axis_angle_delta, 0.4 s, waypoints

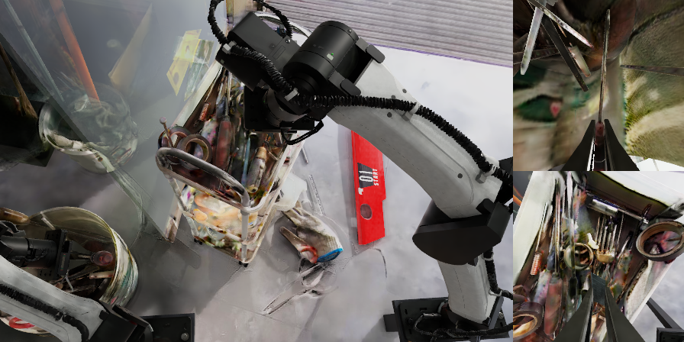R 325 45 532, 40 8 -91, 0 -100 -9, 16. L 178 449 199, 5 -59 -81, 99 -8 13, 12. Camera 0 106 1044, 41 -6 -91, -6 -100 4

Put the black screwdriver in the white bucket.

right position: 0.0 0.1 0.3; rotation: 0.12 -0.89 0.43 0.4; gripper: 0.1
left position: -0.7 -1.4 0.8; rotation: -0.92 0.36 0.13 5.2; gripper: 0.0
